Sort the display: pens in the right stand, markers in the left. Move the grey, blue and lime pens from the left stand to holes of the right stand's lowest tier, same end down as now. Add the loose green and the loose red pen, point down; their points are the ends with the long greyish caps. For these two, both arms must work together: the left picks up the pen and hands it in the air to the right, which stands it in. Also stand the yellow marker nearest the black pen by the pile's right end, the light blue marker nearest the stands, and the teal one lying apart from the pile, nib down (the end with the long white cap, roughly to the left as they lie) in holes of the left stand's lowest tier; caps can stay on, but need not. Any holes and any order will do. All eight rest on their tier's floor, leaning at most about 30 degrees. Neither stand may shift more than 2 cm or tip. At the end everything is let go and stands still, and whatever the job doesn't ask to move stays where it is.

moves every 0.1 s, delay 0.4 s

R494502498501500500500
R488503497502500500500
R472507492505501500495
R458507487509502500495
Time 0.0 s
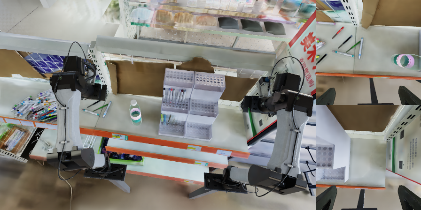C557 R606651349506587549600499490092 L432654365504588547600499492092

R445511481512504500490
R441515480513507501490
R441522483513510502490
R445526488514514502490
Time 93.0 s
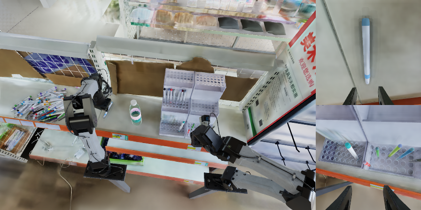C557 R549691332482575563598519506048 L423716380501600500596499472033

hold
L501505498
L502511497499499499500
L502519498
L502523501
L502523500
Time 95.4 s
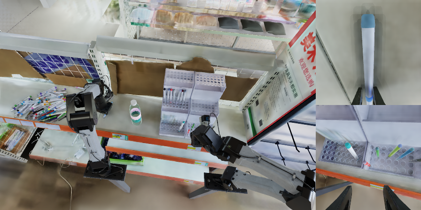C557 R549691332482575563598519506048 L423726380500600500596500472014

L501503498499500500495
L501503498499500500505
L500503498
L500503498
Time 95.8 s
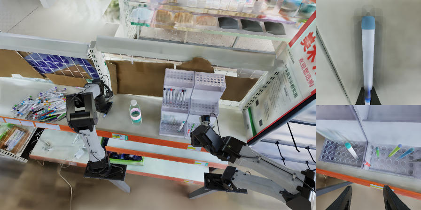C557 R549691332482575563598519506048 L423726380501600501596500473009

L501503498
L501503498
L500503498
L500503498
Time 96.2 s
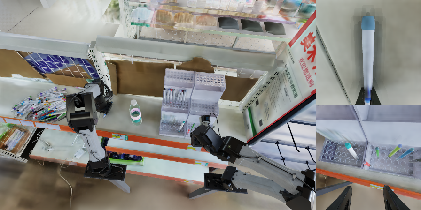C557 R549691332482575563598519506048 L423726380501600501596500473009

L501503498
L501503498
L500497497
L500491497
L500484495499502500500
L499477495500505500500
L499477496501510500500
L498476500504514500500
L497476501506517501500
L496476500506518501500
L495478495506523501500
L495481491506527500500
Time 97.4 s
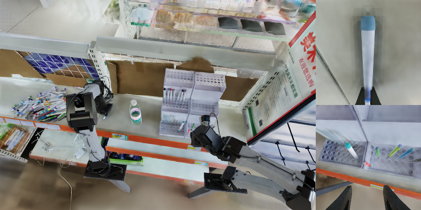C557 R549691332482575563598519506048 L424726376502600494595497468009

L495482490505528500500
L496481493506527501500
L496482497507524501500
L496483498507521501500
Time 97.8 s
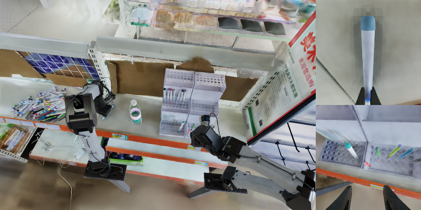C557 R549691332482575563598519506048 L423725374502600494589496454009

L495488500506518501500
L496492500506516501500
L496494502506512501500
L497495503505508501500
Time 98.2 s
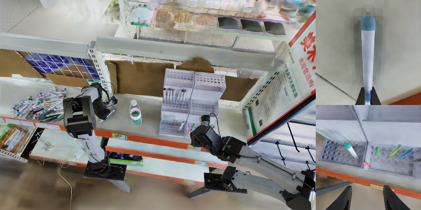C557 R549691332482575563598519506048 L422725368502600494574494433009

L497494503504505501500
L497493503503503501500
L497493503503502501528
L497493503503502501528
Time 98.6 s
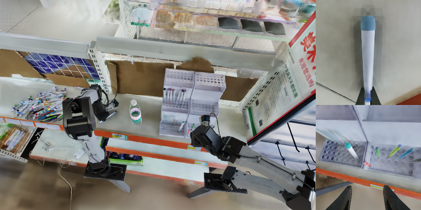C557 R549691332482575563598519506048 L421726368502600495566495425009

L497494503503502501515
L497494502503502501500
L497494502
L498494501
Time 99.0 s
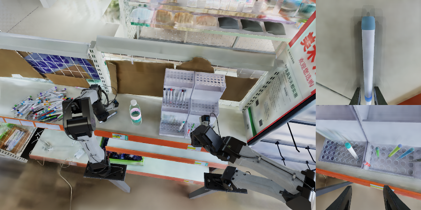C557 R549691332482575563598519506048 L421726368502600496565496424035

L499488501
L499481502
L502472505501500501500
L504464511501500502500
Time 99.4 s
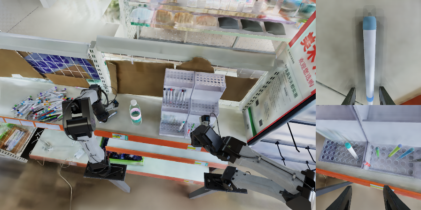C557 R549691332482575563598519506048 L420726368501600497564497423035

L511464524502500506500
L519468531501499508500
L525475532499499509500
L523484529496497509500
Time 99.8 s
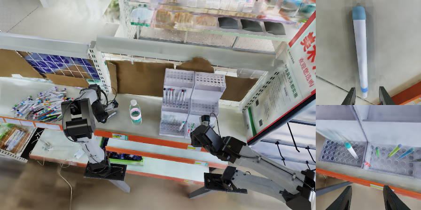C557 R549691332482575563598519506048 L420722365501600492564493423035

L517499522496496508500
L513507518498496507500
L507511512499496505500
L505511510500497503500
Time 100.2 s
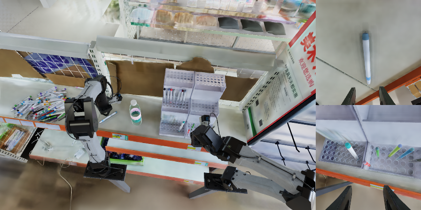C557 R549691332482575563598519506048 L427712373493599491561497421035

L503507508501497502500
L504504507
L505503504
L505503504
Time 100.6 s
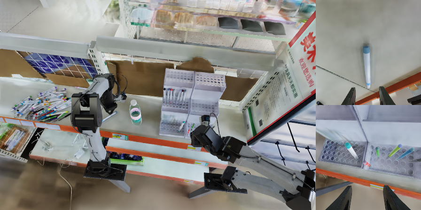C557 R549691332482575563598519506048 L430715375488599487563498422035

L505503504
L505503504
L504502504
L502500504
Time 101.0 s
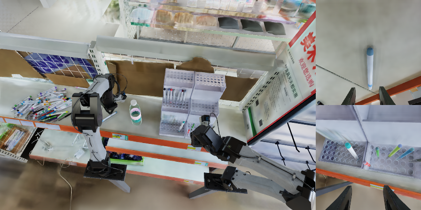C557 R549691332482575563598519506048 L429715376488599488564499423035

L501498505
L501498504
L501499502
L500500500
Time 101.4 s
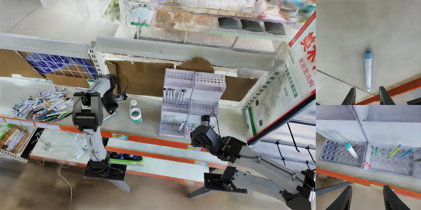C557 R549691332482575563598519506048 L430717376487598487564498423035

hold
hold
L501505498499500500500
L502511495
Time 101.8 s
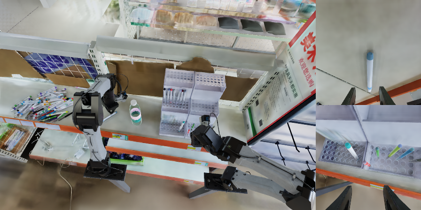C557 R549691332482575563598519506048 L431716377487598488564499423035

L503519494
L504526489497499499500
L503528486495499499500
L502527486495499499500
L501520490496499500500
L501514492
L501509493498500500495
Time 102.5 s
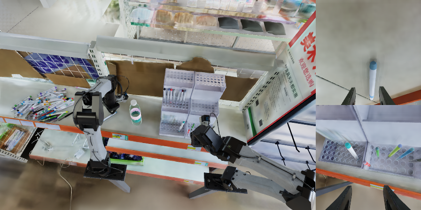C557 R549691332482575563598519506048 L431722378487599490565501424035

L501506492498500499495
L501505491497500499494
L501505490497500499500
L501505490497500499500
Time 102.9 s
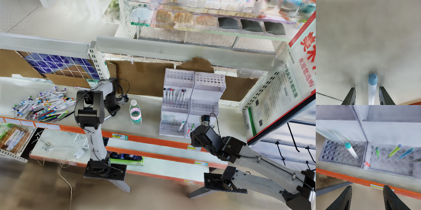C557 R549691332482575563598519506048 L432726378487599490565501424034

L501504491
L500504491
L500504491
L500504492497500500495
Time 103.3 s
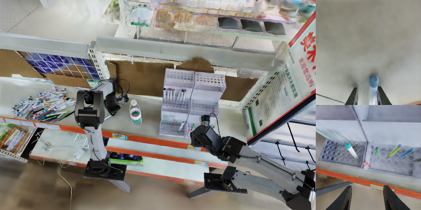C557 R549691332482575563598519506048 L432726378487599490565501424029

L500504492498500500495
L500504493498500500490
L499504493498500500490
L499504495498500500490
L499504495498500500492
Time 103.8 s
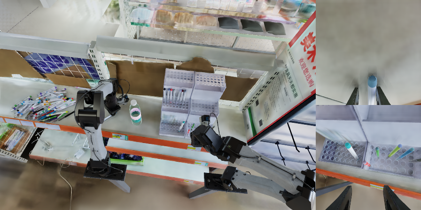C557 R549691332482575563598519506048 L432726378487599489565500424024

L499504496498499500494
L499504496499499500495
L499504497499499500495
L499504496498500500495
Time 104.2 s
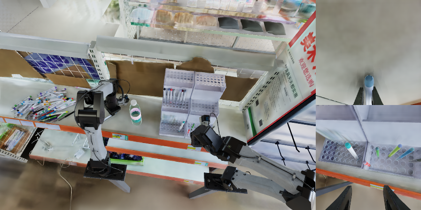C557 R549691332482575563598519506048 L432726377488599489565500424010

L499504496499500500505
L499504496
L499504496
L499504496
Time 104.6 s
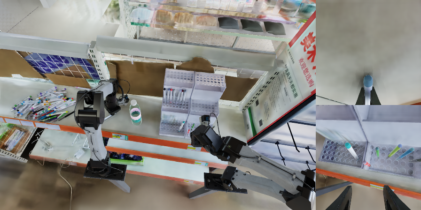C557 R549691332482575563598519506048 L432726377488599489565500424009

L499504496
L499504496
L499504496
L499504496
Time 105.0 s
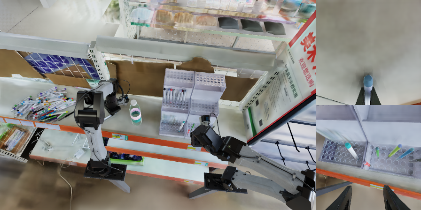C557 R549691332482575563598519506048 L432726377487599489565500424009

L499504496
L499497496
L499491496
L500473496500499499500
L500456497502499498500
L503442502510497494500
L506431507518495490500
L511425501521494486500
L514425495521493483500
L521421489523493480500
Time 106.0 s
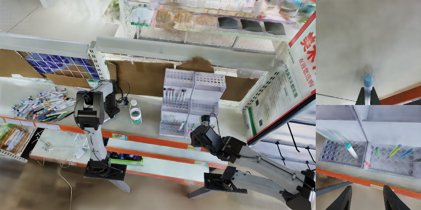C557 R549691332482575563598519506048 L432722371487597481565493424009

L527418484524492478500
L535417480525493476500
L541418478525494475500
L547425478525497475500
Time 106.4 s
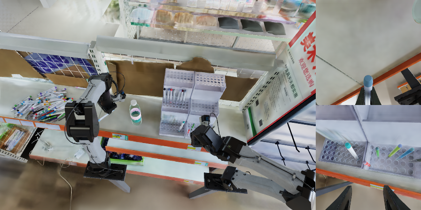C557 R549691332482575563598519506048 L435700367501600497569497427009

L553430477524499475500
L558442478521503475500
L560452479518504476500
L563467484514506476500
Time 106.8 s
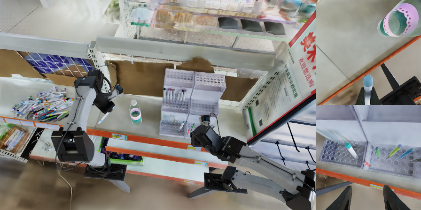C557 R549691332482575563598519506048 L443681358519597516573497431009

L565479484510507477500
L569490489508508478500
L571496492506509480500
L572504495505508482500
